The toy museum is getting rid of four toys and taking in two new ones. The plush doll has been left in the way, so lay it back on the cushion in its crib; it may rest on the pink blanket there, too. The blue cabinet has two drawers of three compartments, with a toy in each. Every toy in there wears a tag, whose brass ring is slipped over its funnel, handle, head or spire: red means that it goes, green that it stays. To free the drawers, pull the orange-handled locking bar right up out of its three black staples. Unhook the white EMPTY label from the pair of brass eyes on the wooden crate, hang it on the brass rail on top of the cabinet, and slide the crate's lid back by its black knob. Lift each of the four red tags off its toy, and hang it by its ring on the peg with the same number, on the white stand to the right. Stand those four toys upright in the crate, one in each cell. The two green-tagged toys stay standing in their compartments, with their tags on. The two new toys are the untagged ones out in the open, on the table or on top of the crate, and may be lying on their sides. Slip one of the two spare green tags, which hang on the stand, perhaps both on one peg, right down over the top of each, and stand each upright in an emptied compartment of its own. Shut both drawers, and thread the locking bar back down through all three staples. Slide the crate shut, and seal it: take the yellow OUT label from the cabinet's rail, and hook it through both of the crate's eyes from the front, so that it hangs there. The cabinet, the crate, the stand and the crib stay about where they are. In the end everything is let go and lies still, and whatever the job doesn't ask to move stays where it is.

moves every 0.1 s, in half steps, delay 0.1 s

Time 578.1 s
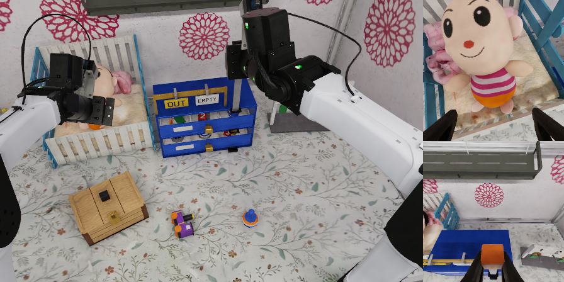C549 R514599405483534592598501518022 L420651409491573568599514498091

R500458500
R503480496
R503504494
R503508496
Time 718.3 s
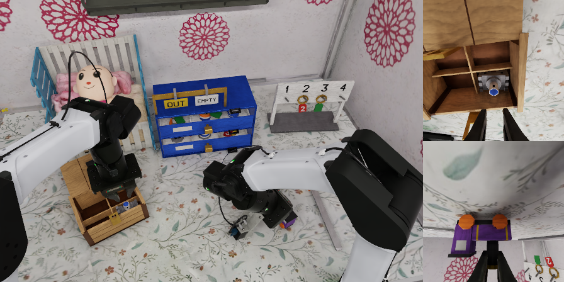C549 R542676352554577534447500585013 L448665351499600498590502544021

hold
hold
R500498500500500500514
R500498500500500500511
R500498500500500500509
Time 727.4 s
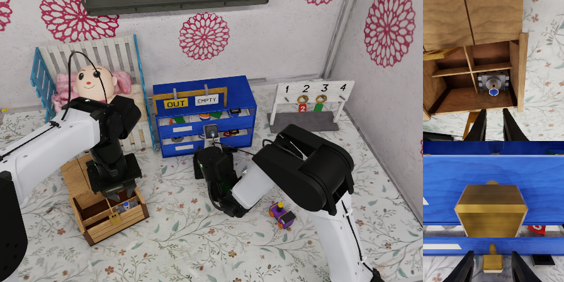C549 R496676400484529594599499517046 L448665351499600498590502544021

hold
R500500500500500500466
R500500500500500500466
R500500500500500500481
R498500500500500500492
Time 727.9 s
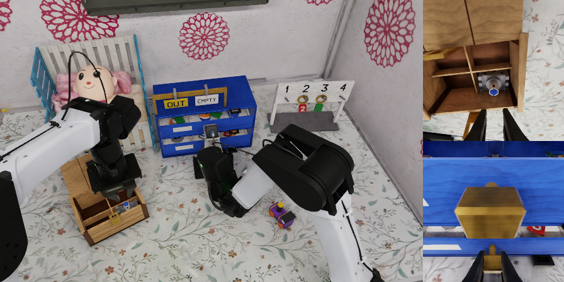C549 R496676400484529594599499517020 L448665351499600498590502544021

R498500500500500500492
R498500500500500500492
R503494470502502502490
R508488443501504504490
R518486432503506507490
R521486416501506506490
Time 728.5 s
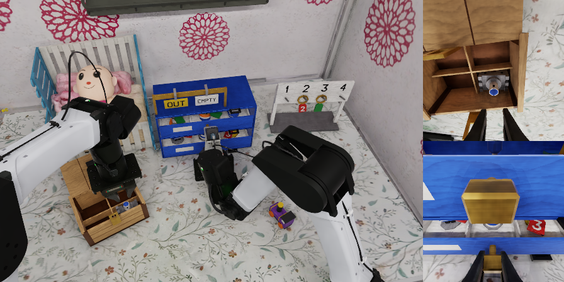C549 R496676397484529594599500517020 L448665351499600498590502544021

R521488414501506504490
R519488436501506504490
R519488440501506504490
R518488444501506504490
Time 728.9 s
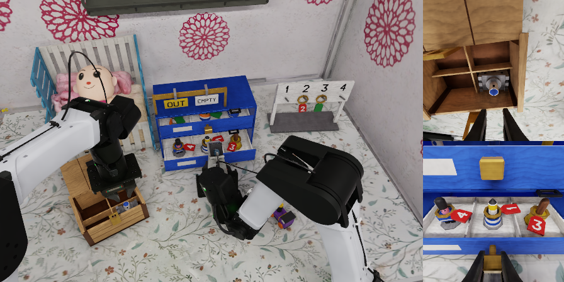C549 R498676385484529594599500517020 L448665351499600498590502544021

R519490440501506504490
R517490452501506504490
R513492460499504504490
R511494463
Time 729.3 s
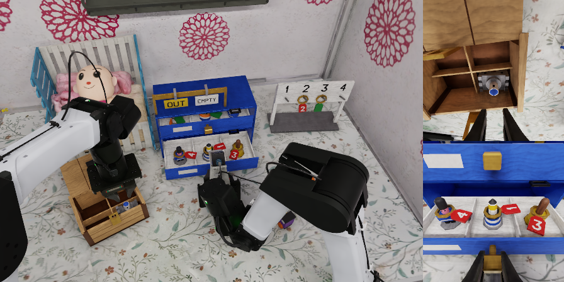C549 R499676379484529595599500517020 L448665351499600498590502544021

R510494465
R508496467500502502490
R508498469
R506500467
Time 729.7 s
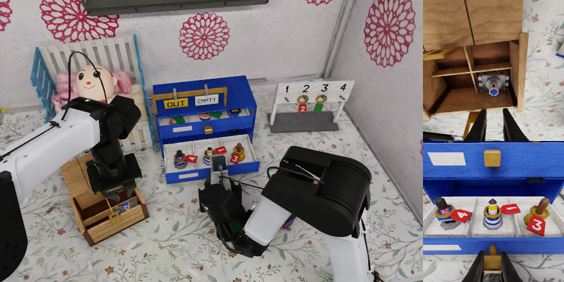C549 R500676376484528595599500517020 L448665351499600498590502544021

R506500467498500502490
R504500468
R503500474
R502500478
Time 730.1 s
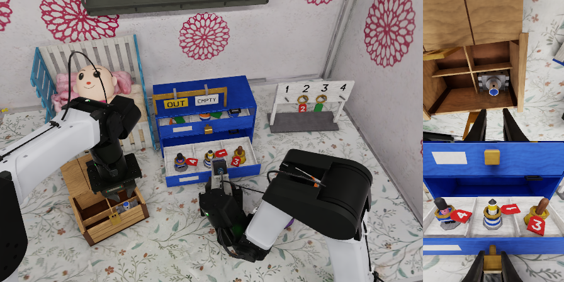C549 R500676373484528595599500516020 L448665351499600498590502544021

R501500482
R501500482
R501500482
R501500482
R503500484
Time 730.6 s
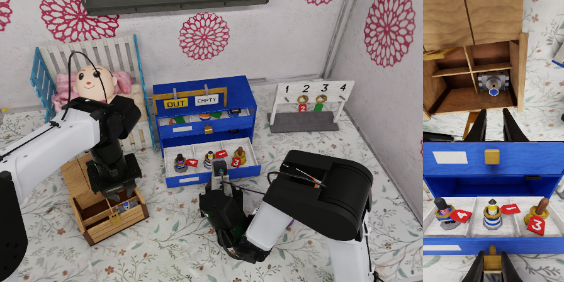C549 R501676372484528595599500516020 L448665351499600498590502544021

R499500492
hold
hold
hold
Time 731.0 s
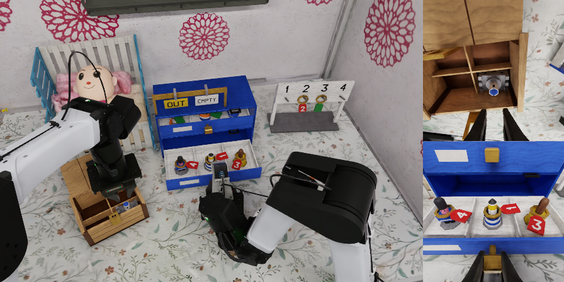C549 R501676371485529594599500516020 L448665351499600498590502544021

hold
R498500500500500500517
R498500500500500500517
R500500502500498498513
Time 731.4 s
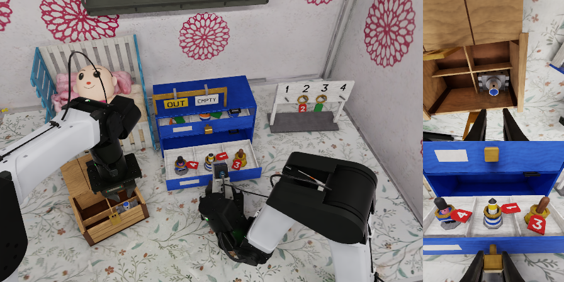C549 R500677371484529594599501516029 L448665351499600498590502544021

R503496505
R505496507
R505496505
R505490481499494492500
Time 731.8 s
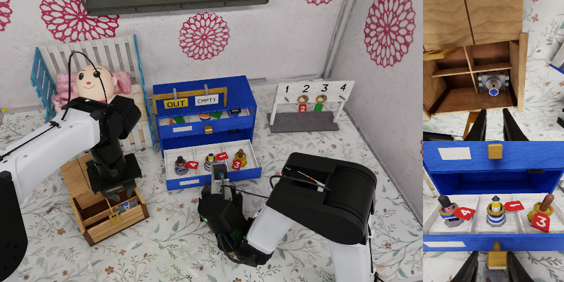C549 R500677370483530594598502518036 L448665351499600498590502544021

R506484454494486489500
R507478463489474482508
R502480478484462477508
R492480501480456474500
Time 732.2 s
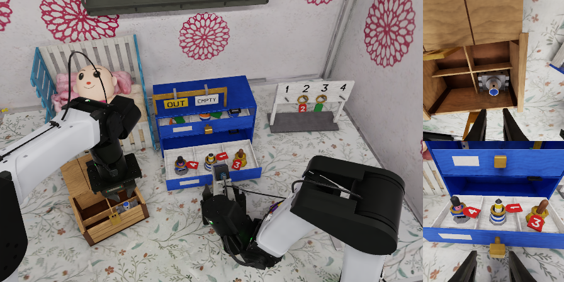C549 R500671366476532592597500525041 L448665351499600498590502544021

R488482508479452472500
R481486505479448470500
R475486502479446472500
R475492502477444470500
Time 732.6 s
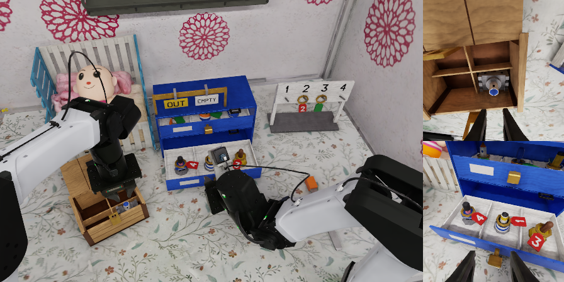C549 R499665369462541583590494544043 L448665351499600498590502544021

R480496500477444470500
R480508500475444469500
R480520498471446468500
R482522501471446468500
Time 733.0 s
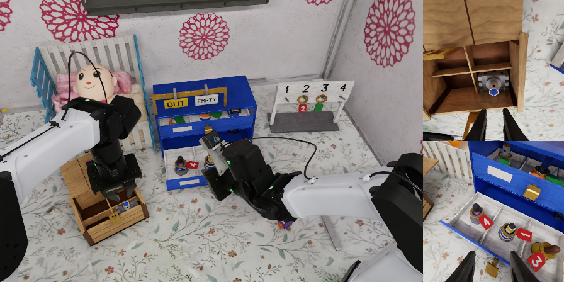C549 R497661372450553569576489564043 L448665351499600498590502544021

R481524503471446468500
R483532503471448468500
R483534503469448470500
R483536503469448470500
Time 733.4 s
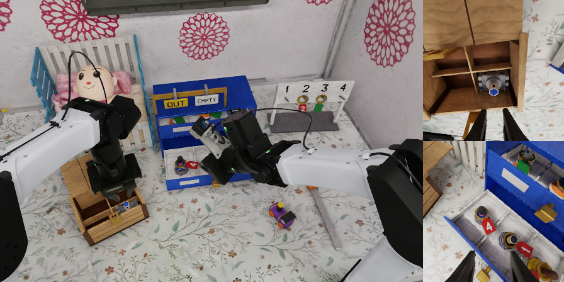C549 R494660377445566551559487580043 L448665351499600498590502544021

R485536505469450470500
R489538504469450470500
R492538501469450470500
R495540503471454470500
